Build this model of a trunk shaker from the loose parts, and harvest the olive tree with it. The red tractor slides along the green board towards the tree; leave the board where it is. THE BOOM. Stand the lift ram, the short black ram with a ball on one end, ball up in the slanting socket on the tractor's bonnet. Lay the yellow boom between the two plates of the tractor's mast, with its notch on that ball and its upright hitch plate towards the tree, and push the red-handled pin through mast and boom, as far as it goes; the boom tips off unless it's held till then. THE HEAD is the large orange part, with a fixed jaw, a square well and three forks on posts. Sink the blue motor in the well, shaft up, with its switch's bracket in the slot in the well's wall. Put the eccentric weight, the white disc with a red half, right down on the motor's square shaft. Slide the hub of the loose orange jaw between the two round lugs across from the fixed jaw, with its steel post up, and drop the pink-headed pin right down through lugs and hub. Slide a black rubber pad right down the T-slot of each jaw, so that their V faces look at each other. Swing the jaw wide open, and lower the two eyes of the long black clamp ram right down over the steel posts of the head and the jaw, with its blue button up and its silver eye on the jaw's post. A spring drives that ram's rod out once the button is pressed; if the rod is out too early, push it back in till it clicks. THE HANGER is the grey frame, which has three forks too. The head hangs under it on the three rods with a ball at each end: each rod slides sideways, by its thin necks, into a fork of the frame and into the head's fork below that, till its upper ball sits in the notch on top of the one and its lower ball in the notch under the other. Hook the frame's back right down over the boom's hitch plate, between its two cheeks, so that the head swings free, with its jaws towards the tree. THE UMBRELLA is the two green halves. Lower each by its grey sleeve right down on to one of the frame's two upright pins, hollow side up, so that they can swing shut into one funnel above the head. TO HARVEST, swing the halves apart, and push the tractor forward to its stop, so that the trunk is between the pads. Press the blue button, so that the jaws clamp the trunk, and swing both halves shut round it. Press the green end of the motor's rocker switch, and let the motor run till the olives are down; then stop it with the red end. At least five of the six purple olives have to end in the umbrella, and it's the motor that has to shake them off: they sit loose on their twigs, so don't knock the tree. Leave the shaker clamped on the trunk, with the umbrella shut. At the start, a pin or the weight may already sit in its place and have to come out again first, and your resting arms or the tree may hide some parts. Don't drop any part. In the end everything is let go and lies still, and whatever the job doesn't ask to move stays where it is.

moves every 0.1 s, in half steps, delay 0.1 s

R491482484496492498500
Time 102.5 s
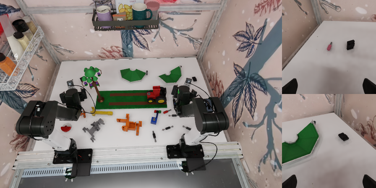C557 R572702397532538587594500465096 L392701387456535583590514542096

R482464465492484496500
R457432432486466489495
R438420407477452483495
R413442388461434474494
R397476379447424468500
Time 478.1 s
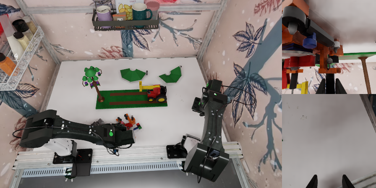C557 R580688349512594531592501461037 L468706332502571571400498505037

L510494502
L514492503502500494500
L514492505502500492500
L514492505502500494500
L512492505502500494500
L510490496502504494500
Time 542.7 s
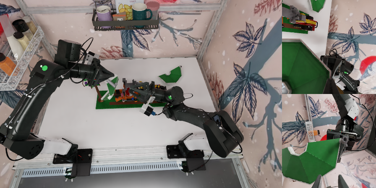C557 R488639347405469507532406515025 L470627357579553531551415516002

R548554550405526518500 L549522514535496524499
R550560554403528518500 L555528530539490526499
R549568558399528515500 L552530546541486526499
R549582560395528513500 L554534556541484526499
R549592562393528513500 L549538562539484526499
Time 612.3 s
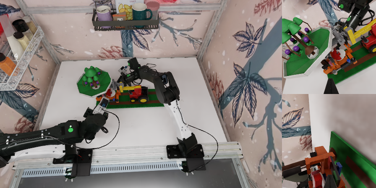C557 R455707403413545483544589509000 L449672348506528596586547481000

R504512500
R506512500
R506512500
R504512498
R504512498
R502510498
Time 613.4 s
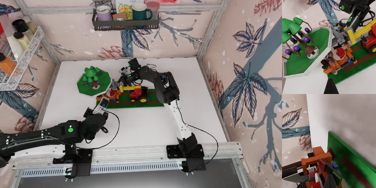C557 R455709403413546482545589507000 L449672348506528596586547481000

R498496498
R496496496
R496496496
R494496496
R494496496
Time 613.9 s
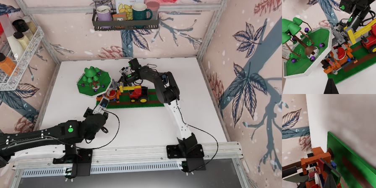C557 R456709403413546482545589507000 L449672348506528596586547481000

R496496496
R496484496
R498472496
R498460498
R498450498
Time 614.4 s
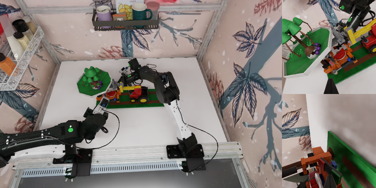C557 R456709402413547482546588506000 L449672348506528596586547481000

R498450502
R496454504506500504500
R496454506508500506500
R496452510510500506500
R496454508508498508500
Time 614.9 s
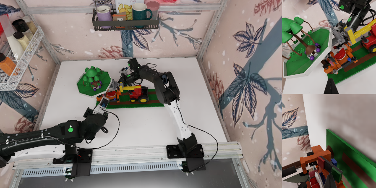C557 R456709402415549481549587505000 L449672348506528596586547481000

R496454510508498508500
R496456510508498508500
R493456512510498510500
R496462510508498508500
R496466508508498508500
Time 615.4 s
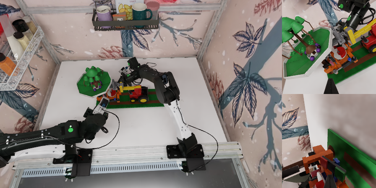C557 R456707402415549482549587505000 L449672348506528596586547481000

R498472506506500508500
R498480504504500506500
R500492502
R502506500
R502512498
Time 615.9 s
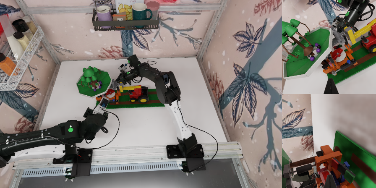C557 R455701403413547483546588510000 L449672348506528596586547481000

R504512498
R504512498
R504510500
R502506500
R500506500
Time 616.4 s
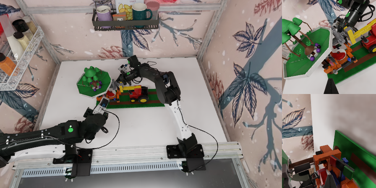C557 R455702403413546483546589509000 L449672348506528596586547481000

R500506500
R500504500
R500504500
R500504500
R500504500
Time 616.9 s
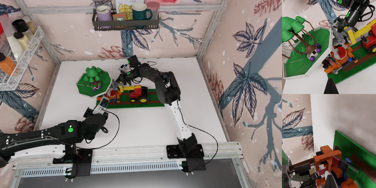C557 R455702403413546483546589508000 L449672348506528596586547481000

R500504500
R500504500
R500504500
R502504500
R502504500
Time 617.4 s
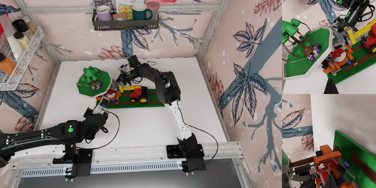C557 R455702403413546483546589508000 L449672348506528596586547481000

R500504500
R500504500
R500504500
hold
hold
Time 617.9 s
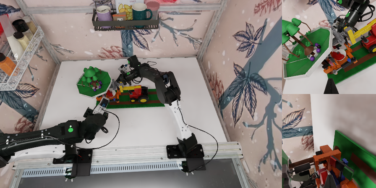C557 R455702403413546483546589508000 L449672348506528596586547481000

hold
R500504500
hold
hold
hold
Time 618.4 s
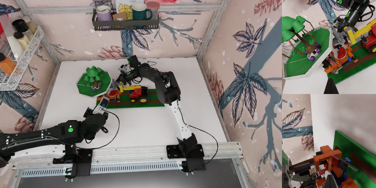C557 R455702403413546483546589508000 L449672348506528596586547481000

hold
hold
hold
hold
hold
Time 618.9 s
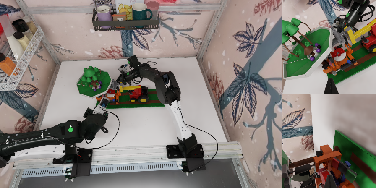C557 R455702403413546483546589508000 L449672348506528596586547481000

hold
hold
hold
hold
hold
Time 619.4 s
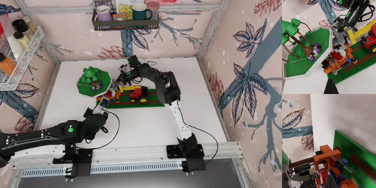C557 R455703403413546483546589508000 L449672348506528596586547481000

hold
hold
hold
hold
hold
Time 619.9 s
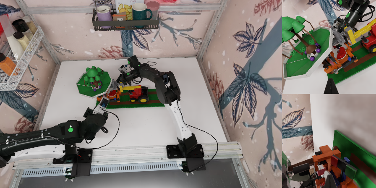C557 R455703403413547483546588508000 L449672348506528596586547481000

hold
hold
hold
hold
hold
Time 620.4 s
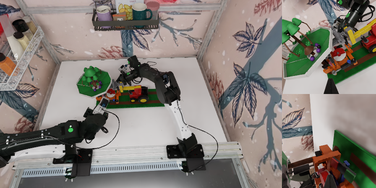C557 R455703403413547483546588508000 L449672348506528596586547481000

hold
hold
hold
hold
hold
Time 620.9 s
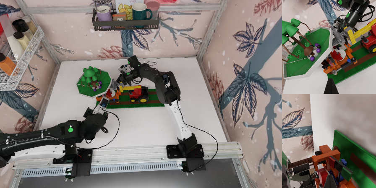C557 R455703403413547483546588508000 L449672348506528596586547481000

hold
hold
hold
hold
hold
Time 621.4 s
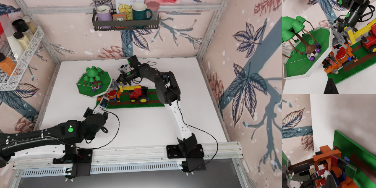C557 R455703403413547483546589508000 L449672348506528596586547481000

hold
hold
hold
hold
hold
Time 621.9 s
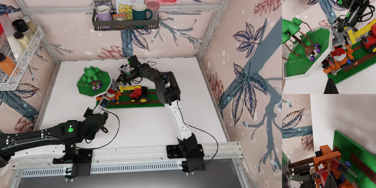C557 R455703403413547483546589508000 L449672348506528596586547481000

hold
hold
hold
hold
hold
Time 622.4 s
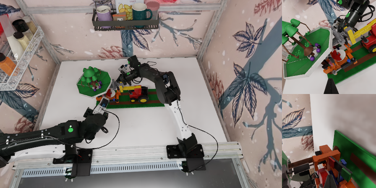C557 R455703403413547483546589508000 L449672348506528596586547481000

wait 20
R490502498
R482502497
R474504497
R466504494498502500500
R462506490
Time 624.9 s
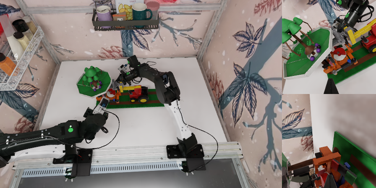C557 R454703403413547483546588508000 L449672348506528596586547481000

R462506490496502502500
R472508493
R482508497
R488508499
R490510498
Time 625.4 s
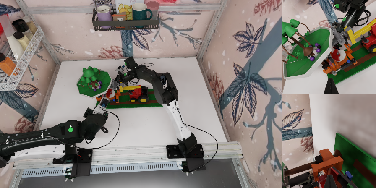C557 R450704402413546483546589508000 L449672348506528596586547481000

R490514496
R492516494
R492516494
R492518492
R494522492
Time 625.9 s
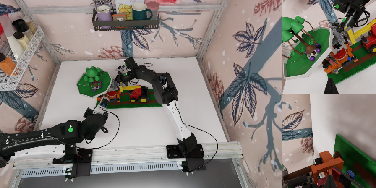C557 R450705403413546484545589508000 L449672348506528596586547481000

R494524490
R494526490
R494526490
R494522490
R497520488
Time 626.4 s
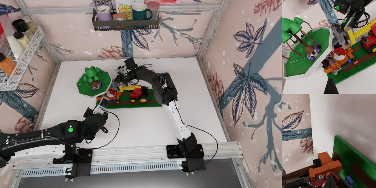C557 R449706403412546484545589509000 L449672348506528596586547481000

R497518488494500498500
R497518488494500498500
R497518488494500498500
R497516488494500498500
R496514490
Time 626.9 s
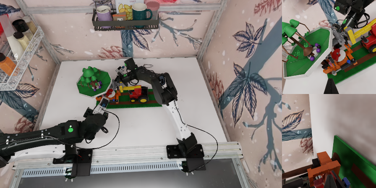C557 R449708403413546484545589508000 L449672348506528596586547481000

R498508494
R500508498
R502504500
hold
hold
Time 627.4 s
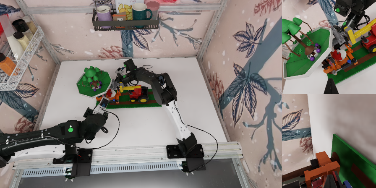C557 R449708402413546483545589507000 L449672348506528596586547481000

hold
R502494500
R502484500
R502474500
R502466500
R512460503
R520456505
R526452507
R522452505
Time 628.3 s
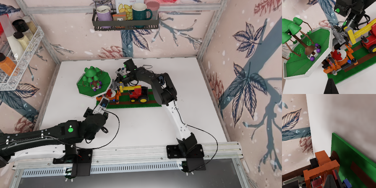C557 R449709401413547482547588505000 L449672348506528596586547481000

R524450507
R528448509506500502500
R530444511506500502500
R532444511508500502500
R531440513508500504500
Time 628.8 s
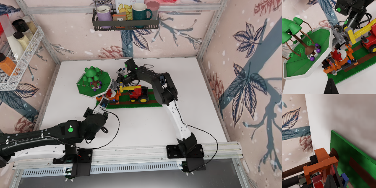C557 R452708401414547481548588503000 L449672348506528596586547481000

R526442511508500504500
R520442511510500504500
R514444509510500504500
R514444509510500506500
R514444509510500506500
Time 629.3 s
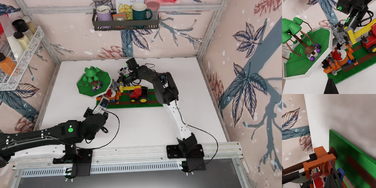C557 R453708401414548481548588503000 L449672348506528596586547481000

R512444509510500506500
R510448508510500506500
R502460506508498504500
R496476500504498504500
R496492500
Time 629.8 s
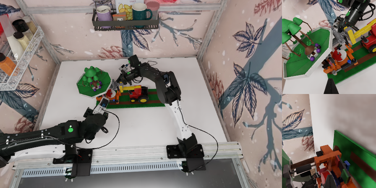C557 R456702403413547483547588506000 L449672348506528596586547481000

R496494502
R496494502
R496494502
R496494502
R496496502
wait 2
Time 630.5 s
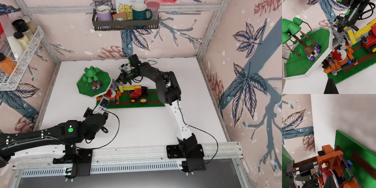C557 R456701403413546483546589506000 L449672348506528596586547481000

hold
R498504500
R498504500
R498504500
R498504500
R500504498
R518496503 L500500500498500500540
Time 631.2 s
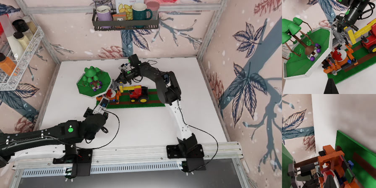C557 R455700403413546483545589506000 L449672348506528596586547481000

R536486506 L500500500498500500540
R541472514518498503514 L500500500498500500535
R543456522536496506509 L500498500500500500511
R535440526552494508512 L502498500500500498506
R525434527564492511500 L502496502
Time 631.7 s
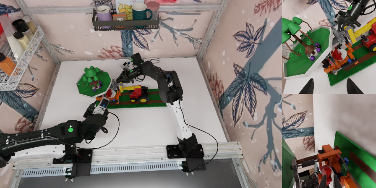C557 R461696406412545487543589515011 L448672348505529596586548481049

R519440531570494511511 L502496502
R519448533574494511508
R518452539574496509513 L502496500
R520448543576496509509
R524440547578498512514
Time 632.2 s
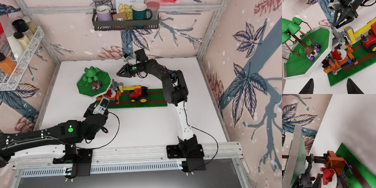C557 R462686411408540498533580550030 L449672348506529596586547481050

R524434547578498512509
R524430549574498511516
R522426549572498511511
R518444535554500506506
R513456523536502504500
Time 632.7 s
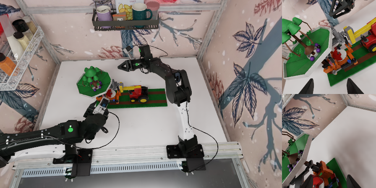C557 R466677419405531509526558577050 L449672348506529596586547481050

R507464512524502503500
R508468510518502501500
R506472508514502501500
R506474506512504501500
R506476504510504500500
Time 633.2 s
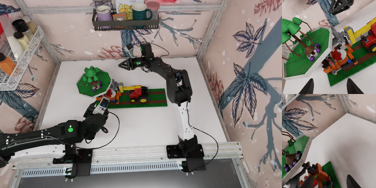C557 R466674420405529511525552581050 L449672348506529596586547481050

R504484504506504500500
R504498504
R502512502
R500516502
R500516500
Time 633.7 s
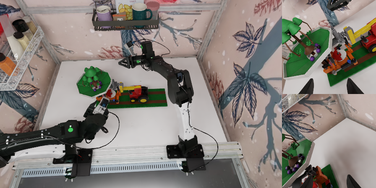C557 R466670421405528513526549583050 L449672348506529596586547481050

R500516500
R500516500
R500514498
R500514498
R500512500
R500508500
R498506500
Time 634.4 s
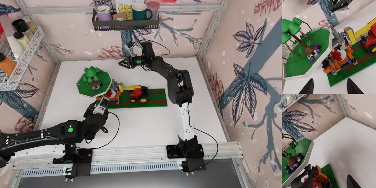C557 R467671421405529513527549583050 L449672348506528596586547481050

R498506500
R500506502
R500506502
R500506502
R498506500
R498506500
R498506500
R500506502
R500504502
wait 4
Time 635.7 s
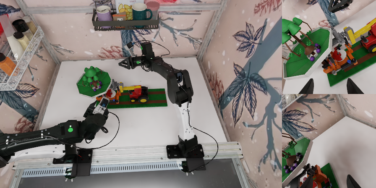C557 R466672421405529513527550583050 L449672348506528596586547481050

hold
hold
hold
hold
hold
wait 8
